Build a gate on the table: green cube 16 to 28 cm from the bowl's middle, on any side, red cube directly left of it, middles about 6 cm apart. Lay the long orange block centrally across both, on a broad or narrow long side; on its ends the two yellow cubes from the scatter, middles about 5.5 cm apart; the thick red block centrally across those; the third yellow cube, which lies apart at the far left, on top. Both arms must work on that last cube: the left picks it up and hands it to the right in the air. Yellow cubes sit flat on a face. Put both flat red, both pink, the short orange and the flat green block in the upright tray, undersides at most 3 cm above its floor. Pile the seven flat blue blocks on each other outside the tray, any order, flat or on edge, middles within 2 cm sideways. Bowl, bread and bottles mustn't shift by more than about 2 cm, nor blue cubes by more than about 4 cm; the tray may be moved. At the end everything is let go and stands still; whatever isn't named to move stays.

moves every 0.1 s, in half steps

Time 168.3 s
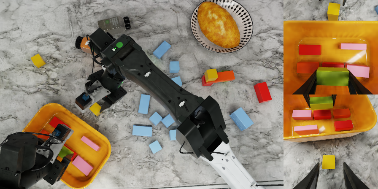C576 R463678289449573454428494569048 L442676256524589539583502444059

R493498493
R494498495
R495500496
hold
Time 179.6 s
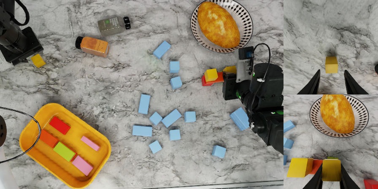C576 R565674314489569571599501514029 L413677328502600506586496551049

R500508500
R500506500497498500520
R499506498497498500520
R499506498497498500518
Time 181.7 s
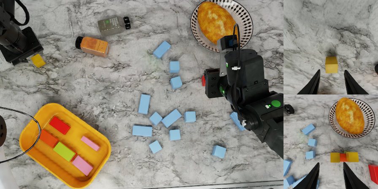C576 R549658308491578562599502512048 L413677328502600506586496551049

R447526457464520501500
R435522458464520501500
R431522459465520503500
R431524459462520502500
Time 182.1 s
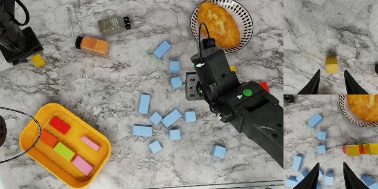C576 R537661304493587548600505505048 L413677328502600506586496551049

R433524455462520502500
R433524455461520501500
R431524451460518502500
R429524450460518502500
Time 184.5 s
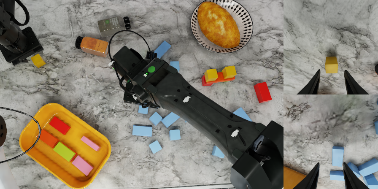C576 R498676294489599509597512481048 L413677328502600506586496551049

R512512482493500490500
R513512483493500490500
R512512482493500490500
R512512482493500490500
R513512483493500490500
R513512483493498490500
R513512483493498490500
R513512483493500490500
R512512482493500490500
R513512483493500490500
R513512483493498490500
R513512483493498490500
R513512483493498490500
R513512483493500490500
R513512483493500490500
R510510486494500492500
R508508487495500494500
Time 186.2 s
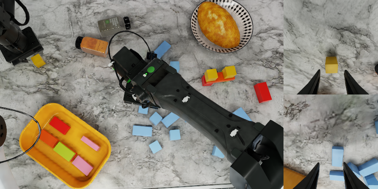C576 R498677294490599508597512481048 L413677328502600506586496551049

R508508487495498494500
R507506490495500494500
R509506491497500495500
R507506493
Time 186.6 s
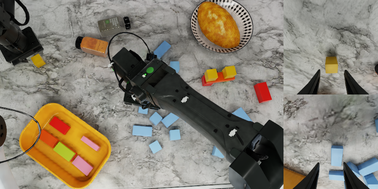C576 R498677293491599508598511481048 L413677328502600506586496551049

R505504494
R505504494
R512518489494500492500
R517532486489500488500
R520546483487500485500
R522552482486500483500
R518544484488500487500
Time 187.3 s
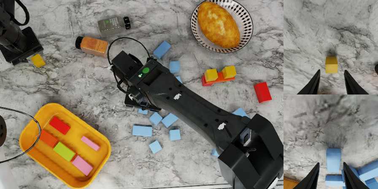C576 R500684291496600502598504480048 L413677328502600506586496551049

R515536487490498490500
R513528491491498491500
R513524491493498493500
R511520492493498493500
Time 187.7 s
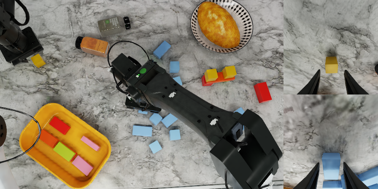C576 R500687291499600499598501480048 L413677328502600506586496551049

R511520492494498492500
R513522491493498493500
R513522491493498493500
R512522489493498493490
R513522491493498493490
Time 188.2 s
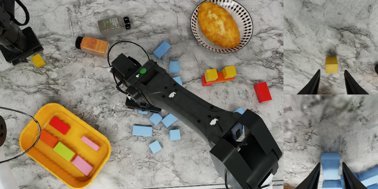C576 R501687291499600499598500480041 L413677328502600506586496551049

R510522490493498493494
R510522490493498493500
R510522490493498493500
R510522490493498493500
R510522490493498493463
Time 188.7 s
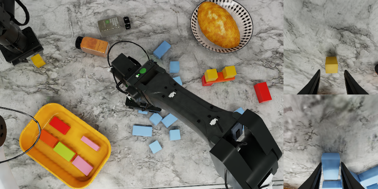C576 R501687291499600499598500480038 L413677328502600506586496551049

R510522490493498493463
R512518489493498493473
R510516490493498493473
R510516490493500493473
R509508491495498496490
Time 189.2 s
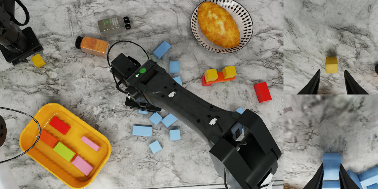C576 R501687291500600499598500480028 L413677328502600506586496551049

R508498494498498497490
R507488493499498498490
R509476491
R512444489500498500490
R515412487501500502490
R525376490503500505490
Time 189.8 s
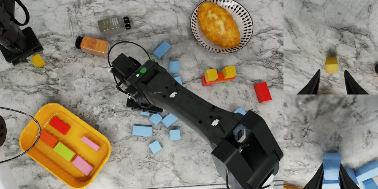C576 R502684289501600498598498480029 L413677328502600506586496551049

R528348497507498507490
R547366503511488509490
R565400505515476507490
R591444496510468500490
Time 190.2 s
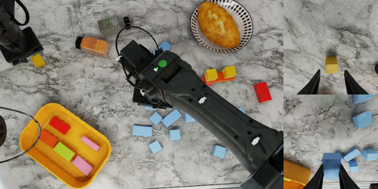C576 R508666290496600504599505486028 L413677328502600506586496551049

R601472489509464496490
R585482491509464496490
R579482493510464497490
R578478496512464499490
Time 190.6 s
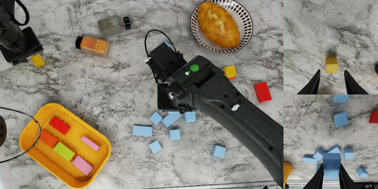C576 R522666287499600504600501500029 L413677328502600506586496551049

R586480493510464500490
R590482492509464499490
R589482490509464499490
R586486490509462499490
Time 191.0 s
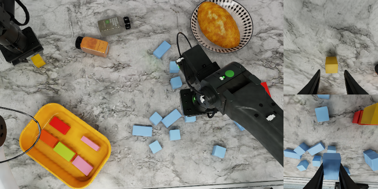C576 R537666285499600505599500514029 L413677328502600506586496551049

R587486487509462499490
R587486487509462499490
R584488487509462499490
R584490487509460499490
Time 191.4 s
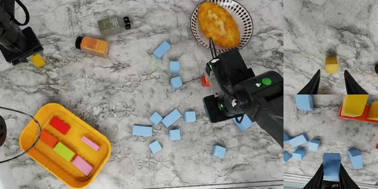C576 R550665283500600506597499526029 L413677328502600506586496551049

R584490487509460499490
R582490488509460499490
R572494490509460499490
R560498494509460499490
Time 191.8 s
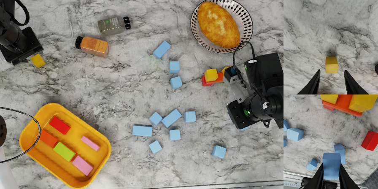C576 R566665280501600509591495540029 L413677328502600506586496551049

R546500496509464499490
R533498498507470500490
R518502497504478502490
R509508496502484503490
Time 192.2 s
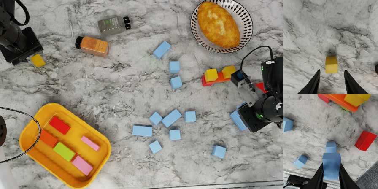C576 R573666280502599510587493550029 L413677328502600506586496551049

R503512493498488504490
R503512493498492504490
R501512494498496504490
R501516492496496505490
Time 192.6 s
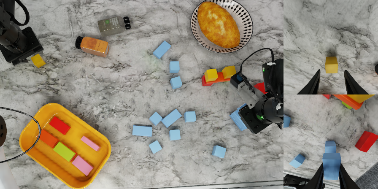C576 R574669279502600509585493553029 L413677328502600506586496551049

R503518490495498506490
R501514494496498505490
R498508497497498507490
R495504496499498506490
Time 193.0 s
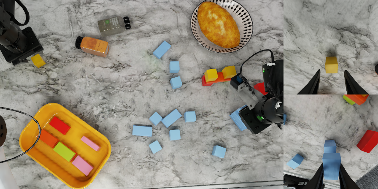C576 R575670279502600507585494553029 L413677328502600506586496551049

R495502496
R495502496
R494502495
R494502495
R494502495
R494502495
R494502495
R497500495
R498500497
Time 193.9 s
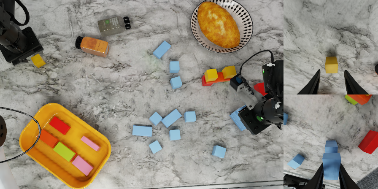C576 R574671278501600506584496553029 L413677328502600506586496551049

hold
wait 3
R502504503
R502512506497500500490
R503518505494498499490
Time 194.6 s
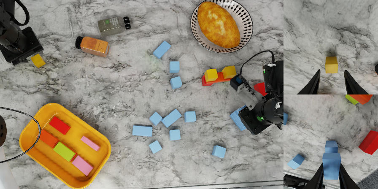C576 R574671278500600506584497553029 L413677328502600506586496551049

R501524502490498500490
R503520500490498500490
R502516499493498500490
R502510499
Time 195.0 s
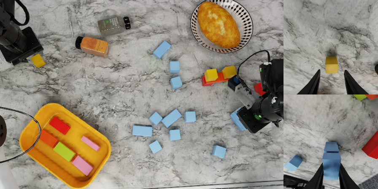C576 R575675279500600502584499554029 L413677328502600506586496551049

R500508500496498501490
R499506498
R499506498
R500504500497500500520
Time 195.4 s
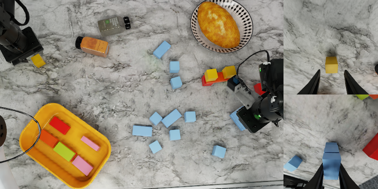C576 R575675279500600501584500555029 L413677328502600506586496551049

R500502500497500500520
R500502500497500500518
hold
hold
hold
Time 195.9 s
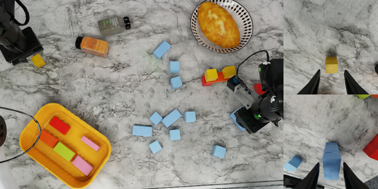C576 R575676279500600501584500555048 L413677328502600506586496551049

R500498500
R501494502502500499500
R500484503506500498500
R500476503509500499500
R500450497514500500500
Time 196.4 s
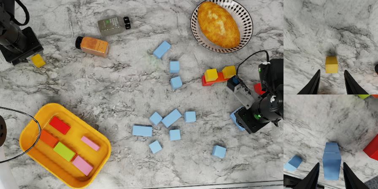C576 R575676278500600500584500555048 L413677328502600506586496551049

R503426490522502499500
R484404492519502499500
R464392498513500498500
R439422507511512502532
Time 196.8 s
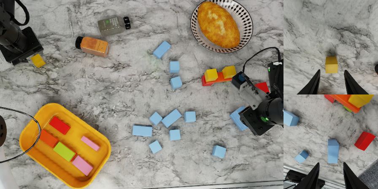C576 R571662279499599512583494556055 L413677328502600506586496551049

R425460505509526506532
R434490498506534505517
R433498499506538505500
R430502501507538507500
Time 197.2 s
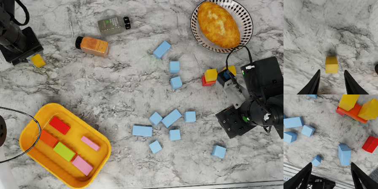C576 R560660278497599512587496549079 L413677328502600506586496551049

R420506501507538507500
R418512502506538508500
R416514503506538508500
R417512505506540508500
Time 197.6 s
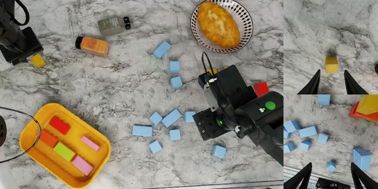C576 R544663275495599512593500538079 L413677328502600506586496551049

R444504511509532506500
R441500513509532506500
R432496515510532507500
R414498510510534507500
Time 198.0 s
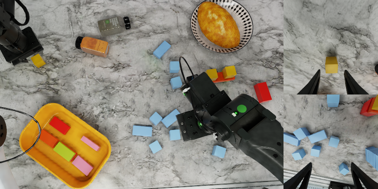C576 R534665274495599511596502527079 L413677328502600506586496551049

R407502508510534510500
R408502509510536510500
R411502510510538510500
R408500509510538510500
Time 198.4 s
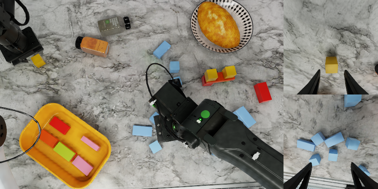C576 R520668272494599511599505515079 L413677328502600506586496551049

R407502508510536510500
R407502510510536510500
R412504511511536512500
R421504513511534512500
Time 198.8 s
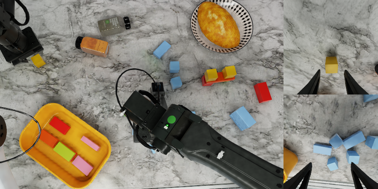C576 R507670270492599512600507504079 L413677328502600506586496551049

R433502513513530511500
R444500515511526509500
R461496518510520507500
R476502515510514503500
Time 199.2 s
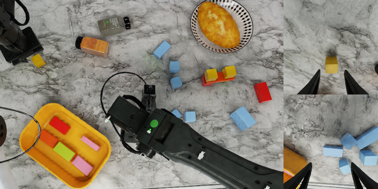C576 R499672270490599514599511492079 L413677328502600506586496551049

R485506513508510501500
R487512509507506500500
R489514508507506500500
R490514507507504500500
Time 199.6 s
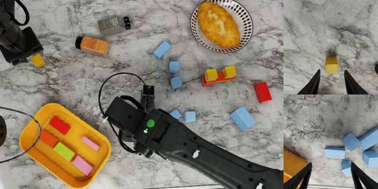C576 R498674270490598514599511490079 L413677328502600506586496551049

R492516506506504498500
R495520503506502495500
R500520503506502495500
R501514504506502495500
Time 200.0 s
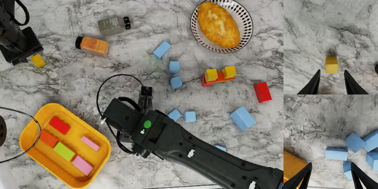C576 R497676270490599514599511490079 L413677328502600506586496551049

R502508506508504497500
R502504506506504498500
R502506506506504498500
R502506506505504497500
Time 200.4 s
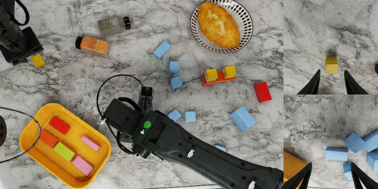C576 R497676270490598514599511490079 L413677328502600506586496551049

R502506506505502497500
R503504505506502495500
R502504506506502498500
R502502506506502498500
R502502506506502498500
R503502505506502498500
R503504505505502497500
R503504505505502497500
R502502506506504498500
R503502505506504498500
R502502506506502498500
R502502506508502497500
R503502505506502495500
R502502506506502498500
R502502506506502498500
R503502505506502498500
R502502506505502497500
R503502505505502497500
R502502506506502498500
R502502506506502498500
R506516505504504492500
R510530507502504489500
R513544508500504486500
R516550508498504484500
